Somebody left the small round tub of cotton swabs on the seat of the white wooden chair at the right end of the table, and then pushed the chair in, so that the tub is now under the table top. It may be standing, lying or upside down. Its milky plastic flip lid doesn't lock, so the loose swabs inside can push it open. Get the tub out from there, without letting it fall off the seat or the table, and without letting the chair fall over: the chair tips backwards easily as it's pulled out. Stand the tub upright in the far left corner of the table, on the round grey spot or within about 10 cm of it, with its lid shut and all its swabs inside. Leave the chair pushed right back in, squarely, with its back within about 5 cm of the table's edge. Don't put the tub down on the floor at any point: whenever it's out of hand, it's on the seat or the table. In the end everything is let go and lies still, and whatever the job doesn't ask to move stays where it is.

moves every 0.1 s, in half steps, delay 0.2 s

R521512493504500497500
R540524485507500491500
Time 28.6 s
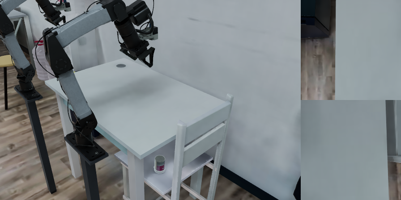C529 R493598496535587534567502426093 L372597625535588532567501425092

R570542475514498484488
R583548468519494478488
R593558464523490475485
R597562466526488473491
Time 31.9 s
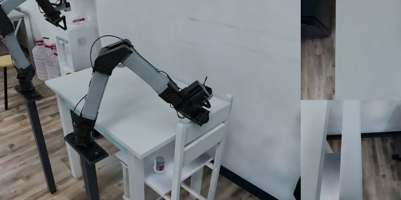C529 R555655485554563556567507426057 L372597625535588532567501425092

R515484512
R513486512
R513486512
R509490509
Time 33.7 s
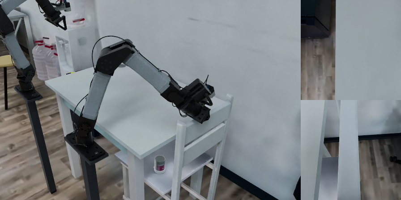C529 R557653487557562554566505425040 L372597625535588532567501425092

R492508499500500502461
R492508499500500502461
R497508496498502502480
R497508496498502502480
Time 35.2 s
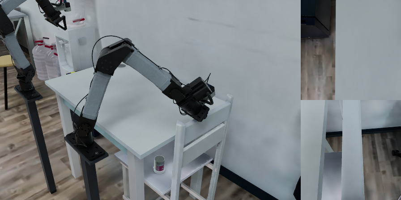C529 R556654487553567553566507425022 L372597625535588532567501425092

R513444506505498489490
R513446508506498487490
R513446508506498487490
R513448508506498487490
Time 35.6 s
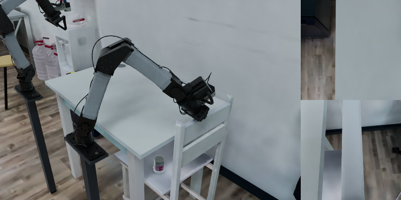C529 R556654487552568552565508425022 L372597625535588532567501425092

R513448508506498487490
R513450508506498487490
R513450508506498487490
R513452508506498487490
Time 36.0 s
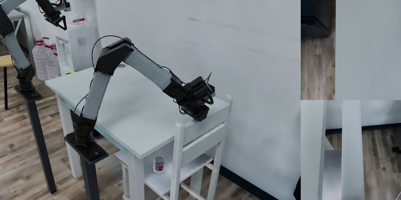C529 R556654487552568551565508424022 L372597625535588532567501425092

R513452508506498487490
R514468498506498487490
R518488486505498489490
R521508478505496489490
R526526471505496489490
R535528462505496489490
R540534453505496491490
R543540447505494495490
R547538450502492496490
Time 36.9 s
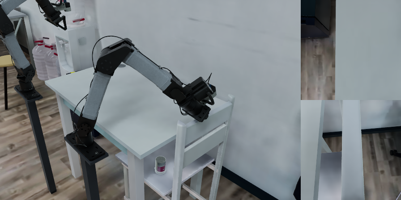C529 R557653486554566552565507424022 L372597625535588532567501425092

R553538450501492496490
R553540446501492496490
R554542442501494496490
R552544438500494498490
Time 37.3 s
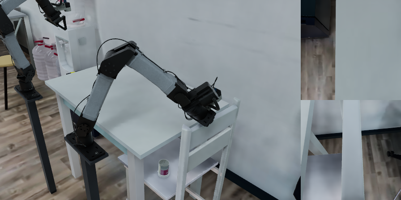C529 R562653479555565553565507424022 L372597625535588532567501425092

R550546438500494498490
R551546436
R546546437
R546546437
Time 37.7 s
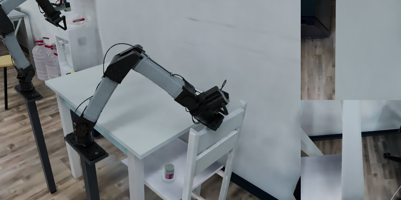C529 R569653473555564554565507425022 L372597625535588532567501425092

R542548439
R540550439
R538552440
R536554442
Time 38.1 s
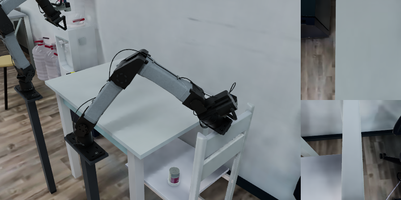C529 R574653466555564553566506425022 L372597625535588532567501425092

R534556442
R531556444
R529558443
R527558443
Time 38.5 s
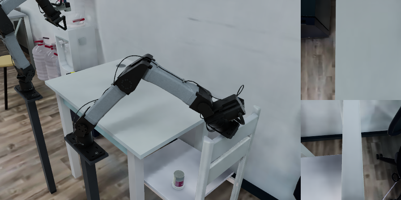C529 R579653461555564554566506425022 L372597625535588532567501425092

R525560445
R525560447
R523562448
R521564448
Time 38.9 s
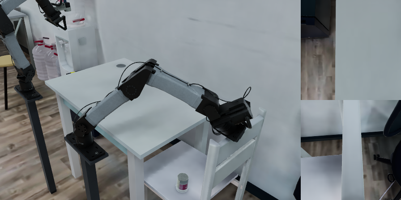C529 R584653457555564554566506425022 L372597625535588532567501425092

R518566450
R516566450
R510566455
R508570457
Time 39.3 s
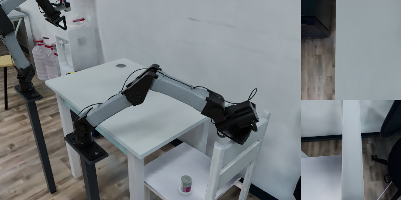C529 R587653453555563554566506425022 L372597625535588532567501425092

R505574458
R505578458501494504490
R506580456501496504490
R504582454
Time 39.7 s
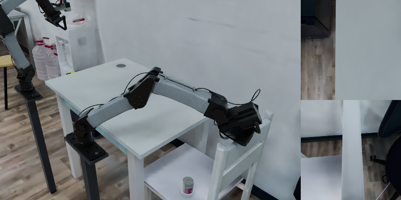C529 R589653452556563554566506425022 L372597625535588532567501425092

R504586454
R501586458501496504490
R497584459501496504490
R495584461501496506490
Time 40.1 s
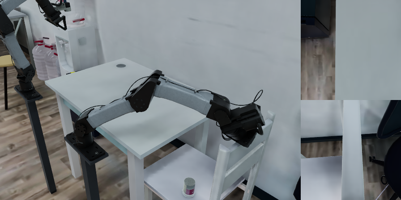C529 R590653450556562555567505426022 L372597625535588532567501425092

R495584463501496506490
R500500500500500500490
R500500500
hold
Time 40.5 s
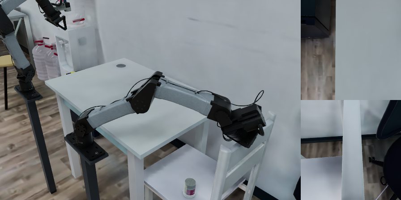C529 R591653450556562555567505426022 L372597625535588532567501425092

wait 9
R500502498500500500517
R500502498500500500517
R498506498500500502514
R476602499500504528500
R478706497502506551500
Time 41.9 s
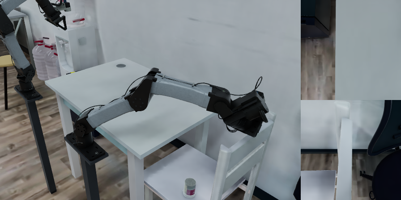C529 R595633450565551556568492427037 L372597625535588532567501425092

R483738494503508557500
R487706492500508546519
R489660493499506536519
R485588490499502524509
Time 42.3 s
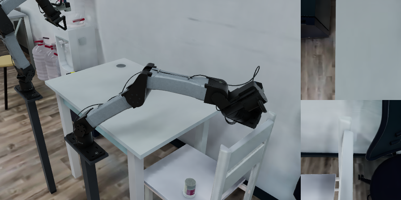C529 R593634450564553556568496427042 L372597625535588532567501425092

R481534488498500516500
R475508487497500510500
R473488487
R456490500494496503509
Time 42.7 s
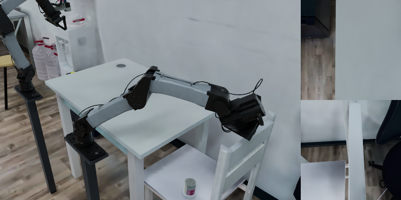C529 R589643450557560556567505426055 L372597625535588532567501425092

R440494514494494503509
R420510530491490507515
R404522542489488509511
R391536551487484508517
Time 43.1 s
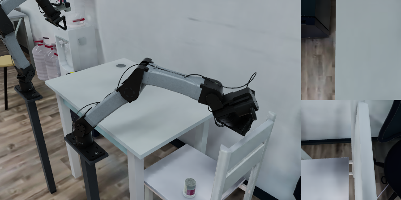C529 R581638450556561556568505427066 L372597625535588532567501425092

R384544556485482506512
R392576555483480508512
R403604546485478510507
R426646525485480510500
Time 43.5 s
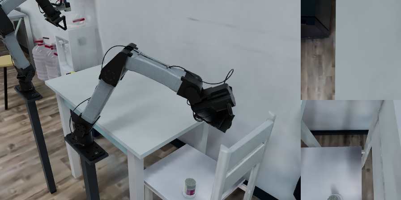C529 R562639456551565556571504430087 L372597625535588532567501425092

R440672511486480512500
R445684505486480512500
R447696501488480515500
R446702499490480519500
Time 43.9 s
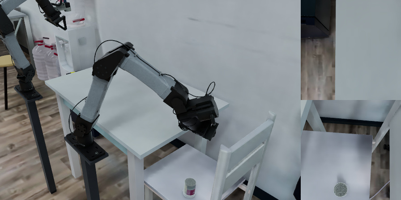C529 R551652460547569555576500435092 L372597625535588532567501425092

R443690501491482521500
R452652498494486515500
R458622497494488513500
R464590497496492512500
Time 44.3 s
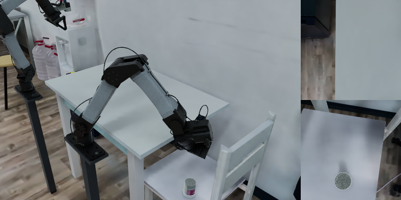C529 R547675461540573556582499443092 L372597625535588532567501425092

R468570498498494512500
R470560500498496512500
R472558500500498512500
R471558502500498514500
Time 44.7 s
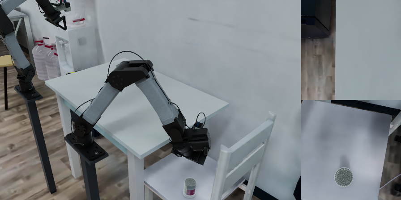C529 R545683460537574556584498446092 L372597625535588532567501425092

R471558502500498514500
R474550501500500512500
R482532500499500508500
R494512499
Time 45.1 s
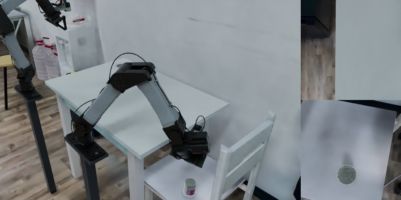C529 R542688460534575556585501447092 L372597625535588532567501425092

hold
hold
hold
R500522498509502495500
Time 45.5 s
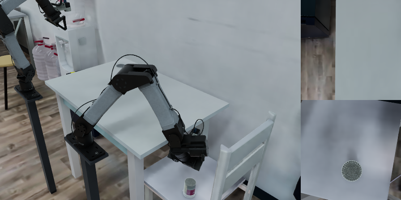C529 R541690460533576556585503447092 L372597625535588532567501425092

R496544498515504490500
R484570498528506489500
R477582503536506488500
R477586507542506487500
R476584511544506487500
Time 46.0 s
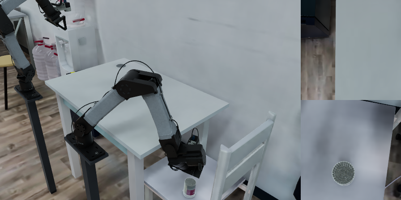C529 R542699458541570558583497445092 L372597625535588532567501425092

R476590511546504486500
R477596509548504486500
R483596506546502486500
R492588501542500485500
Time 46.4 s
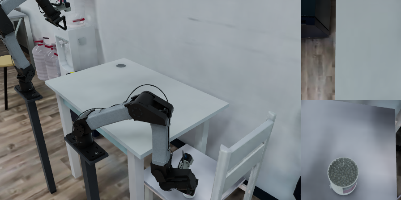C529 R539717457551554566580496441092 L372597625535588532567501425092

R500562502534498486500
R502540500528498487500
R508510503521496493500
R510492501515496496500
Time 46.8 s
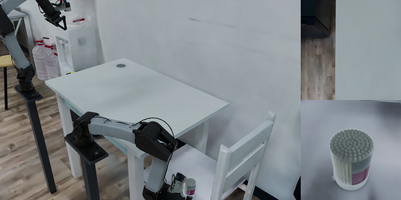C529 R536734456556540572579500439092 L372597625535588532567501425092

R512484500510498497500
R510486499508498499500
R510488499508498499500
R510488499506498499500
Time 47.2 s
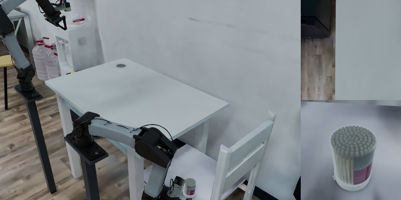C529 R536737457557534575580501439092 L372597625535588532567501425092

R506490499
R502494500
R502496498
R504496499
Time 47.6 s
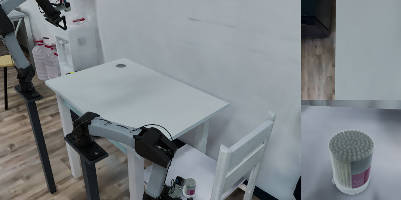C529 R537736457556532576580502440092 L372597625535588532567501425092

R504498499
R504498499
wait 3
R514504518
R528510536
R536520551
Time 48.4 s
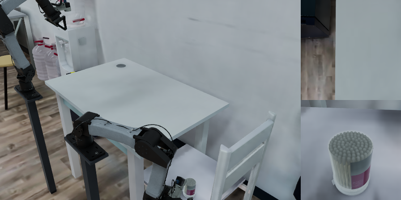C529 R537735457556531576580502440092 L372597625535588532567501425092

R529536570503502510500
R520542565504504515500
R516538550502506514500
R514530534500506512500
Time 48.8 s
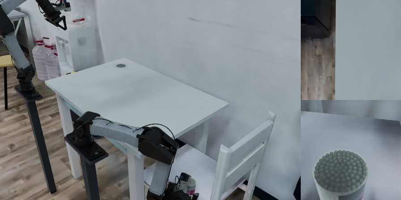C529 R544735462557529577581496441092 L372597625535588532567501425092

R513526528499504508500
R508522519499504506500
R500520514
R495518511
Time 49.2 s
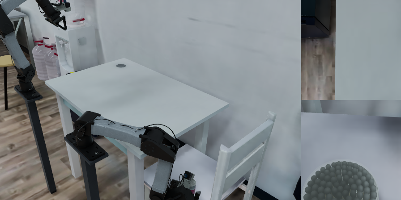C529 R547738468557530577580501440092 L372597625535588532567501425092

R495516511
R495514511
R495514511
R497508506
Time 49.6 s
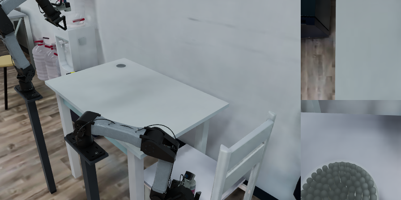C529 R548739468557530576579503439092 L372597625535588532567501425092

R500504502
hold
hold
hold
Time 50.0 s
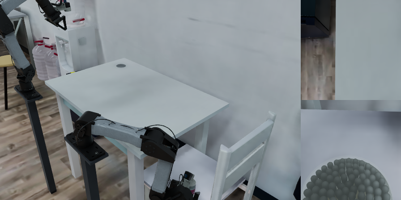C529 R547741469557532576579503439092 L372597625535588532567501425092

hold
R500500502500498500491
R500500500500498500491
R498500500500498500482
R496500501500500500482
R496500501500500500482
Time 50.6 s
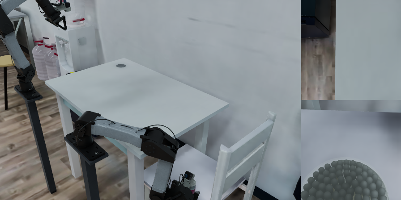C529 R547740469557532575579502439080 L372597625535588532567501425092

R496500501500500500482
R496500501500500500482
R496500501500500500482
R496500501500500500482
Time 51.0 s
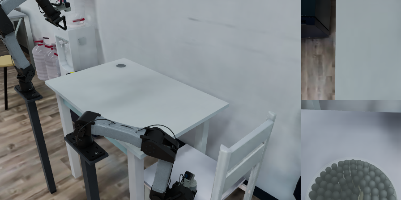C529 R547740469557532575579502439055 L372597625535588532567501425092

R496500501500500500491
R498500500500500500491
R500500502493500507491
R503500504484500514490
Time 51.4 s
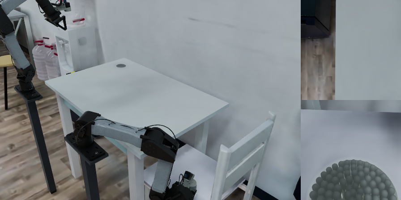C529 R547740469557532575579502439054 L372597625535588532567501425092

R507498507473500519490
R515500506463500521490
R518502504457502521490
R520502501453502520490
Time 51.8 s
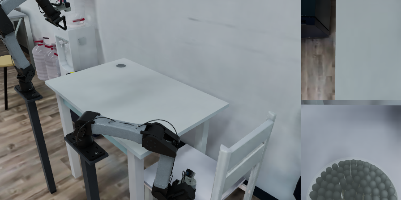C529 R546740471553540575580507440054 L372597625535588532567501425092

R518504498451502522490
R519506494449504524490
R517508492447504523490
R517510490447504523490
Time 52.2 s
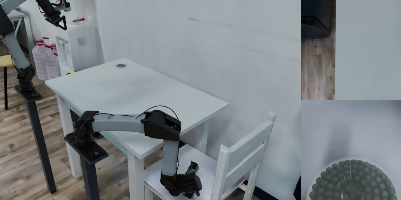C529 R548740474544560567580508441054 L372597625535588532567501425092

R518512488449504524490
R516514486447504523490
R514516484447504523490
R514518482447504523490
